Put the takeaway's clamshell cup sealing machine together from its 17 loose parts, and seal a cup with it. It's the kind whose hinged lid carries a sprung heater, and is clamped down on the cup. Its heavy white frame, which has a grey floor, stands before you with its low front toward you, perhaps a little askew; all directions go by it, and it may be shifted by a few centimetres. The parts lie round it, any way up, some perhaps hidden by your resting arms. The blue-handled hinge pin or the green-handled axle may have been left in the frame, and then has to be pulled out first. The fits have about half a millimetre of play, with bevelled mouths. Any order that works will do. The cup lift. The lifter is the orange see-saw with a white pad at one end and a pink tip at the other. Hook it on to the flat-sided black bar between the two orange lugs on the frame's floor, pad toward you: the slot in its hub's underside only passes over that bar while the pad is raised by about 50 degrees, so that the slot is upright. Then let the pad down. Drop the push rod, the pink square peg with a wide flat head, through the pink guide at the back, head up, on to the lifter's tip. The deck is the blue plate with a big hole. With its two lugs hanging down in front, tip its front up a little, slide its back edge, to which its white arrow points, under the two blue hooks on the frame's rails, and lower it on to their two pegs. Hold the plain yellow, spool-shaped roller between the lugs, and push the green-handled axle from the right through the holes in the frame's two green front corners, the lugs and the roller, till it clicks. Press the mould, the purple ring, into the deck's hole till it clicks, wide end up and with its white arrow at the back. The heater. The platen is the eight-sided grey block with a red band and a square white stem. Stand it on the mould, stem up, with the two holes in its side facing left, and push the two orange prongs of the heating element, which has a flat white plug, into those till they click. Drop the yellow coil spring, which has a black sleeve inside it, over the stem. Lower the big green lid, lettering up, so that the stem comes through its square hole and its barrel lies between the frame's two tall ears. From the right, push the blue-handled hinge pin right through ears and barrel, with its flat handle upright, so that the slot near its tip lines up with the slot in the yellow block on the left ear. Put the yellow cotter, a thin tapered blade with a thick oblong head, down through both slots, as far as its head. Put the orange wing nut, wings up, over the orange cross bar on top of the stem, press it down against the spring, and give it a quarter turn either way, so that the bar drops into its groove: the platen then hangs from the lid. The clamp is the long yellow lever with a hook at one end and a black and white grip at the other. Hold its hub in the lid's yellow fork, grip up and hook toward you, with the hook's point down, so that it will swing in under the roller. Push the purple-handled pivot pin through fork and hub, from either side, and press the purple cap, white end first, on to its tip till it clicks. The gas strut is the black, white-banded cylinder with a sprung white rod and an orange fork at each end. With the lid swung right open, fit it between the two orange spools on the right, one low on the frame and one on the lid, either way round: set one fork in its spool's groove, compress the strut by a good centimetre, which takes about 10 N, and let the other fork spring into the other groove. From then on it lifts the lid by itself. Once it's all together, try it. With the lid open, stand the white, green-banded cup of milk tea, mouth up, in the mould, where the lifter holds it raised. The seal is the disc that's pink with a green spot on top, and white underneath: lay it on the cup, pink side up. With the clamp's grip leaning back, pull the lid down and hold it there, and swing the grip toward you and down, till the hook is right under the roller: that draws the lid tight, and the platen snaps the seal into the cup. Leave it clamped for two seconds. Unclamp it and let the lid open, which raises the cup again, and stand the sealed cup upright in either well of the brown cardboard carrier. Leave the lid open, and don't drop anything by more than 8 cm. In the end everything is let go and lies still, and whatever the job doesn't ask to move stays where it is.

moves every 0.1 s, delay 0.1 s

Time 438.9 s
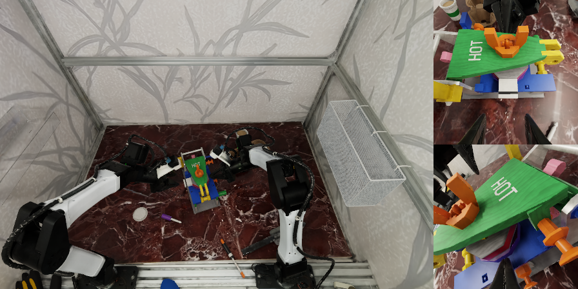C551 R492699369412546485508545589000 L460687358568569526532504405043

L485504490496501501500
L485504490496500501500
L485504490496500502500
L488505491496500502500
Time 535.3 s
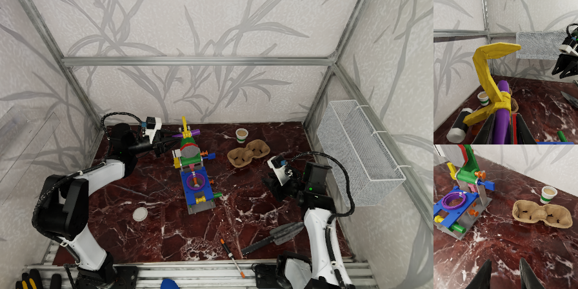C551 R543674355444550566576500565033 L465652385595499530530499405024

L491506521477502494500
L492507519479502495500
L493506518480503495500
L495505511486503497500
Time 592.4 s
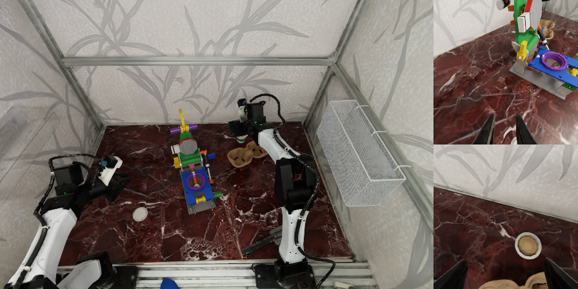C551 R523680427470562573594504535087 L419674353555549567577500437024

R519571504484514497500
R518571503484514497500
R516569500484513497500
R516567500484512498500
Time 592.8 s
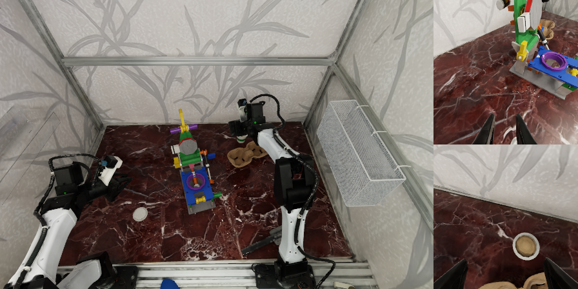C551 R523681428472562574594504533087 L419674353555549567577500437024

R517569504485515497500
R518571507485517496500
R517569507486517496500
R515562506488516496500
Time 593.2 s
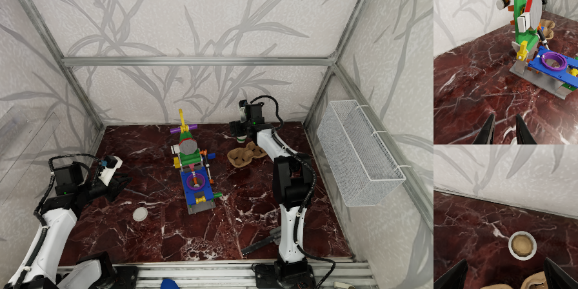C551 R525686430477564574596503527087 L419674353555549567577500437024

R515556506490515496500
R514554507491515496500
R512556507491514496500
R510556503490512497500
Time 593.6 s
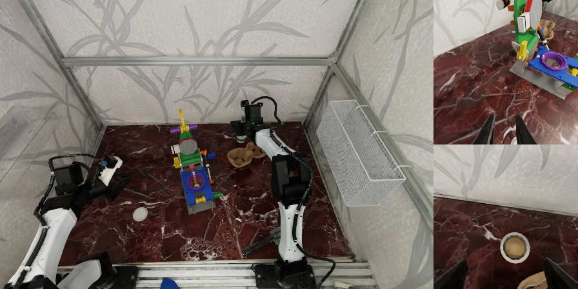C551 R528687433484564576598501520087 L419674353555549567577500437024

R507555500489510497500
R506553498489509498500
R505553498489508498500
R504554496489508498500
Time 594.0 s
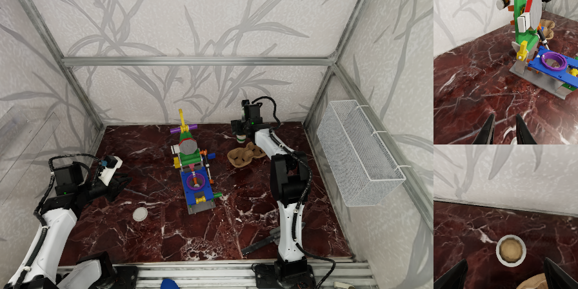C551 R529688434487563577599500516087 L419674353555549567577500437024

R504555496488507498500
R504551496489506498500
R504541496491504498500
R504526496494503499500
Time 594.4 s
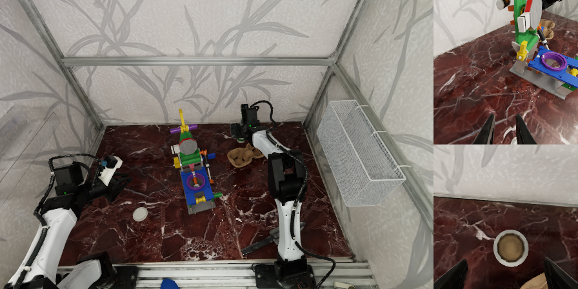C551 R529695434491566574599500512087 L419674353555549567577500437024

R502512496496501499500
R501505496
R500504497
R500503498
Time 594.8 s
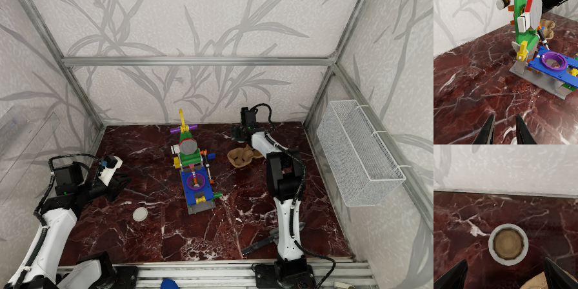C551 R530700433494570571600500509087 L419674353555549567577500437024

R500502499
R499501499
hold
hold
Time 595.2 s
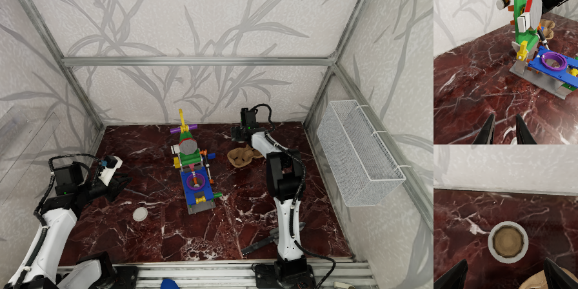C551 R530701433494571570600499509087 L419674353555549567577500437024

R500507506
R500513511
R501516514
R502512511
R503505511
R502499512503500501500
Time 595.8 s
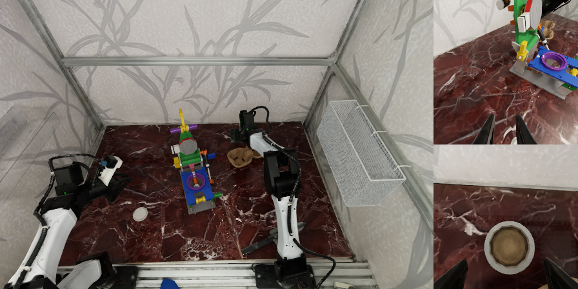C551 R530708435494573568600499510087 L419674353555549567577500437024

R502498514504500501500
R501501511
R501503511
R501502512
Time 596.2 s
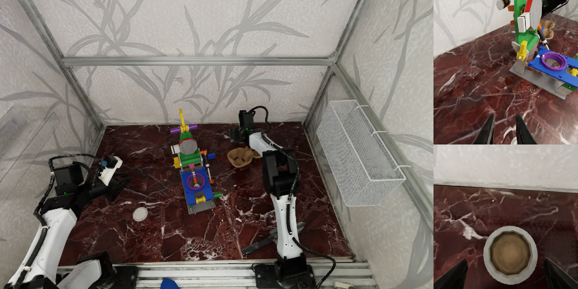C551 R529709437494572569600499510087 L419674353555549567577500437024

R501499513503500501500
R501496511503499501500
R502495508503499501500
R502496505
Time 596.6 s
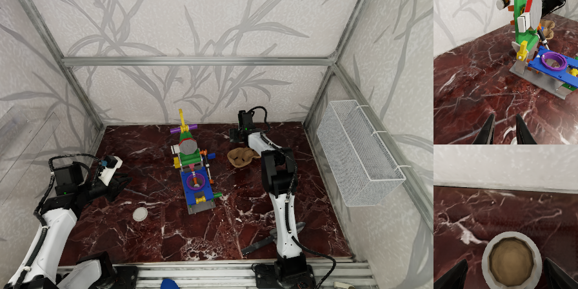C551 R529711439494572569600499510087 L419674353555549567577500437024

R502497505
R502496505
R503496504
R503496504
R502497504
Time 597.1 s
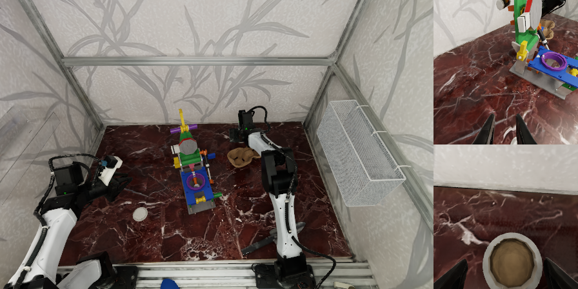C551 R529710439493572569599499510087 L419674353555549567577500437024

R501497503
R499498502
R499499502
hold
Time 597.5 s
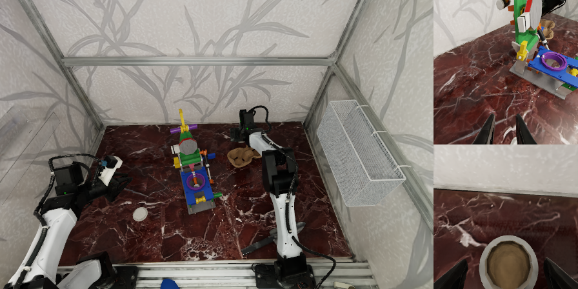C551 R530710440493571570599499510087 L419674353555549567577500437024

hold
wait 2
R500500499500500500495
R500500500500500500495
R500500499500500500490
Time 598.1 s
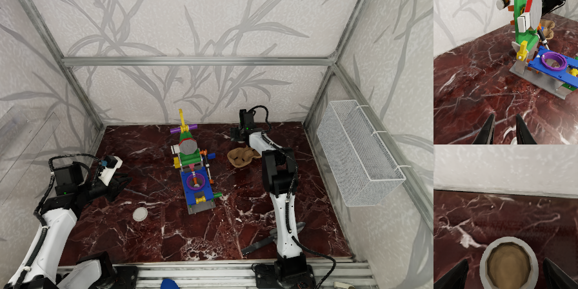C551 R529710440493571570599500510084 L419674353555549567577500437024

R500500499500500500490
R500500499500500500490
R500500499500500500490
R500501499500500500490
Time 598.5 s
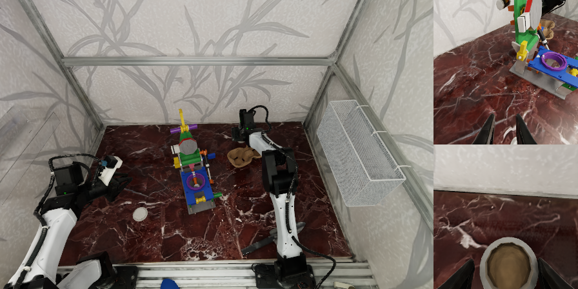C551 R529710440493571571599500510070 L419674353555549567577500437024

R500501499500500500490
R500501498499500500490
R500502498499500500490
R500501498499500500495
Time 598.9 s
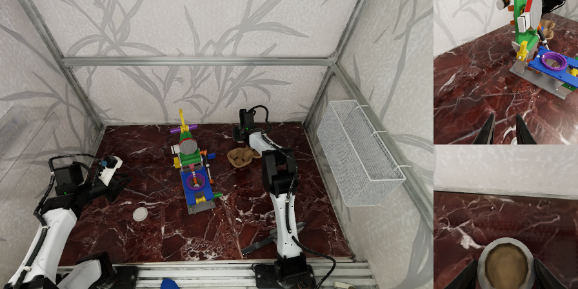C551 R529709440493570571599500510063 L419674353555549567577500437024

R500501498499501500495
R500501498499500500495
R500501498499501500505
R501501499
R500501498
R502501499
R501501499
R501501499
R501501499
R501501499
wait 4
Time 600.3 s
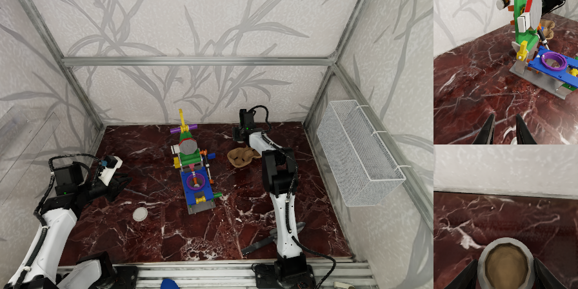C551 R529709440493570571599500510063 L419674353555549567577500437024

hold
R501501499
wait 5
R500492499
R500483499
R496472499500499499500
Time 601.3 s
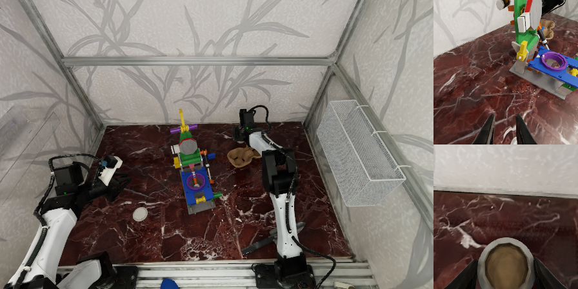C551 R530709440493571570600500510063 L419674353555549567577500437024

R493462502502498500500
R484446495503496500500
R475431489506494501500
R467423475507492501500
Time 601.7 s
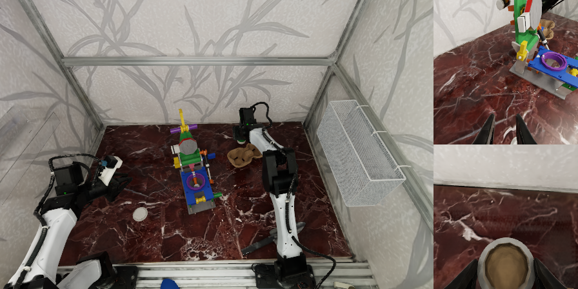C551 R529707437494576564599499510063 L419674353555549567577500437024

R472428483509493502500
R474428477510493502500
R478440469508494502500
R477448456505493501500
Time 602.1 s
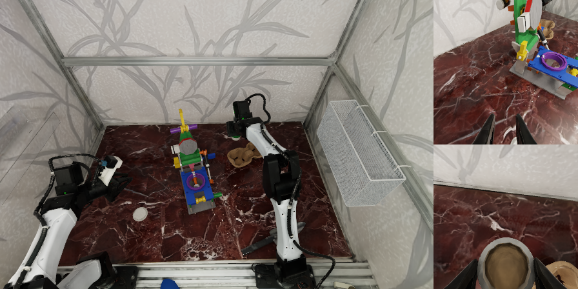C551 R521690429489575565599499517063 L419674353555549567577500437024

R475451455506493502500
R475451460508494502500
R479455466509495503500
R483462467508496502500
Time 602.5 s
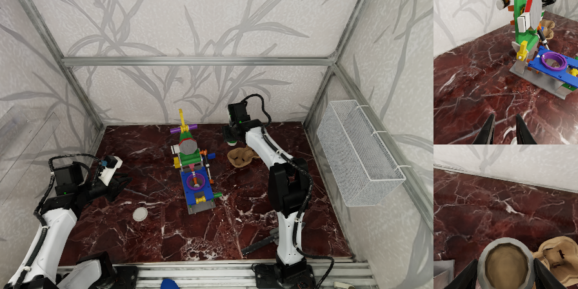C551 R515681413485576563597499524063 L419674353555549567577500437024

R484467466508496502500
R483468465508496502500
R482470464508496503500
R481471464508496503500
